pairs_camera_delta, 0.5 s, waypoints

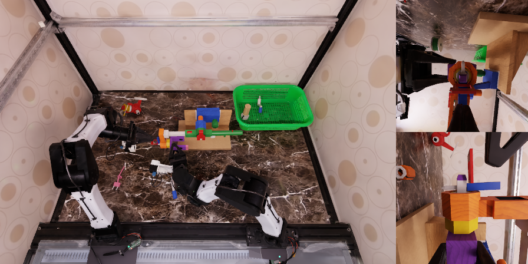R -99 70 884, -26 -79 55, 3 -58 -81, 28. L -201 27 867, 92 19 35, -5 -81 58, 0. Camera 912, 0 -53 -85

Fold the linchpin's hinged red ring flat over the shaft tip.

R: position x=+0 y=+0 z=+0 rotation rx=+0.0 ry=+0.1 rz=+0.0 grip=-4 | L: position x=+0 y=+2 z=+3 rotation rx=-0.7 ry=+0.2 rz=-0.8 grip=+1
